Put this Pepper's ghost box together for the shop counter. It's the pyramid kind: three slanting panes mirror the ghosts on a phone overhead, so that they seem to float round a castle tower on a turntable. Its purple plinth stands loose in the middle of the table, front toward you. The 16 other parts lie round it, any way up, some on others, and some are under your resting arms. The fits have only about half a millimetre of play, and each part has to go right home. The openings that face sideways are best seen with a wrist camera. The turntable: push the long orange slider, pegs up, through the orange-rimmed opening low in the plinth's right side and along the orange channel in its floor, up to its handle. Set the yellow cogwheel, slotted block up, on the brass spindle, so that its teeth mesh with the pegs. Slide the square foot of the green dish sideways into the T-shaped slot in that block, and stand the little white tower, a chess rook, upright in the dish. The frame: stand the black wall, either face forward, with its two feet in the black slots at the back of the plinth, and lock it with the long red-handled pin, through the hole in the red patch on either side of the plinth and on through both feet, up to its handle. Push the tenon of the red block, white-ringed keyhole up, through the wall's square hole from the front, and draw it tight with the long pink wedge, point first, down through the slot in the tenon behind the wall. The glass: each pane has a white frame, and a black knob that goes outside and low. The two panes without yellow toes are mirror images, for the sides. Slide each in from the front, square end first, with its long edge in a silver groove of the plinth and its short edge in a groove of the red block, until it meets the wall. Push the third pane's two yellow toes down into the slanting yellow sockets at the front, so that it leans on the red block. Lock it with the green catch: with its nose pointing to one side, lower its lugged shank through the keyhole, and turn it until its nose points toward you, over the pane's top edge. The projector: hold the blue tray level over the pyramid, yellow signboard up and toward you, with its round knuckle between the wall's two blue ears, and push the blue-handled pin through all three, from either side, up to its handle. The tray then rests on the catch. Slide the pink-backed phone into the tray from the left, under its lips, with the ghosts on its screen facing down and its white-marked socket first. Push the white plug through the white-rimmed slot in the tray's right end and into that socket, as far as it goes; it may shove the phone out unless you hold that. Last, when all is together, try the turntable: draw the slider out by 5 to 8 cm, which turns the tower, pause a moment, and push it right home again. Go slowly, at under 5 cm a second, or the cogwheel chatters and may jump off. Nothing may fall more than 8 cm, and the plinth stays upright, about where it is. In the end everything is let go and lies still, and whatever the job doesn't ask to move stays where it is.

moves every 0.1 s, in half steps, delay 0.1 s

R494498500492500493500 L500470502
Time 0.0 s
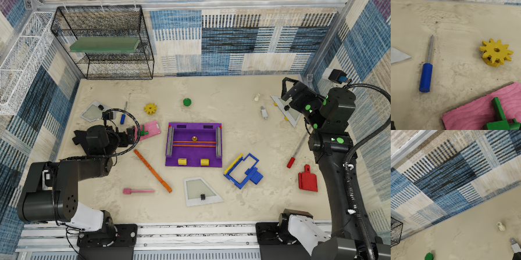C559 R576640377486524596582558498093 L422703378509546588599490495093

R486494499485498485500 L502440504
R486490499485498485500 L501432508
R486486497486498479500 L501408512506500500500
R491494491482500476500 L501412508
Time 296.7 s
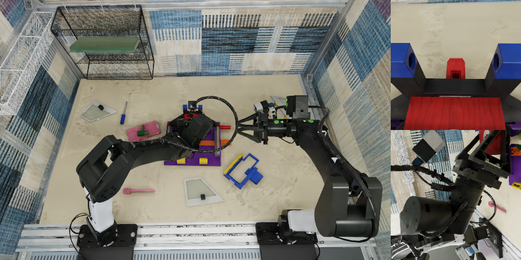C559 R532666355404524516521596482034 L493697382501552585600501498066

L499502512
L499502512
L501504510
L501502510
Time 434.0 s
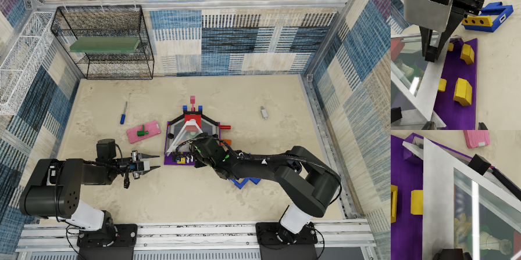C559 R491705356452563561500431572016 L464703340594524524510547412032

R506512494504504504490
R506512494
R506510494
R508508495
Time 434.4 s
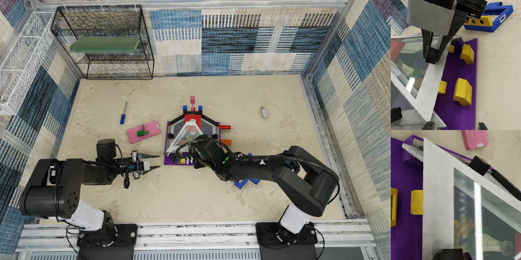C559 R491706356452562562501429571016 L464703340594524524510547412032

R508508495
R508508495
R508508495
R508508495
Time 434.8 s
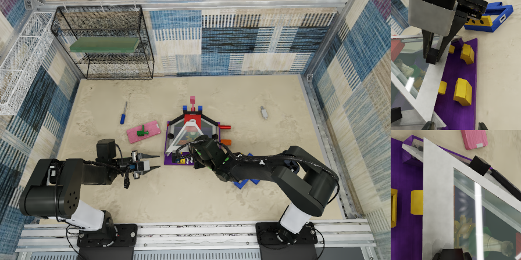C559 R491706355452561563502429570016 L464703340594524524510547412032

R508506497
R508504499
R508506499
R506506496
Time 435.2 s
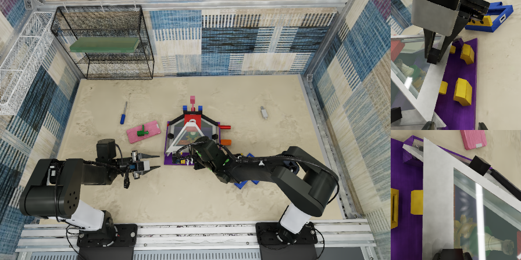C559 R491706355452560564503428570016 L464703340594524524510547412032

R504506496
R504504496
hold
hold
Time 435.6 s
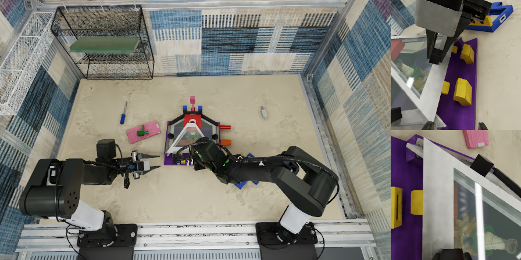C559 R491707355452561563503429570016 L464703340594524524510547412032

R502500496
R503502492502500498490
R503502492
R502504494
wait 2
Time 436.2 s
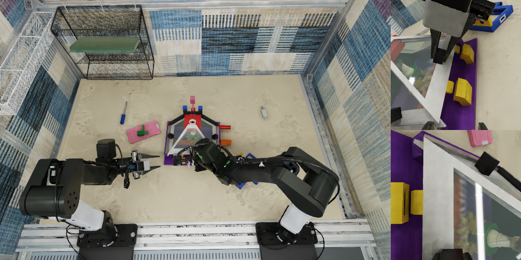C559 R492708354452561563502429571016 L464703340594524524510547412032

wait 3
R500496502
R500496502
R498496502
R498496502
R498496502
